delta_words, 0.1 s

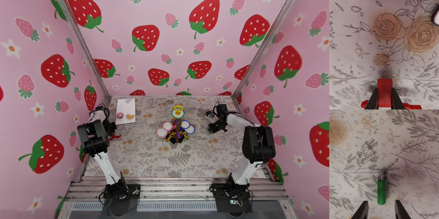R 337 840 497, -11 97 23, 90 0 44, 37. L -386 858 467, 1 100 -1, 87 -1 49, 17. Camera 886, -1 78 63, 100 1 0

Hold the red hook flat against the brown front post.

R right 0 tipaway 0 close 1 L right 34 up 33 away 8 tipaway 13 tipleft 2 close 17
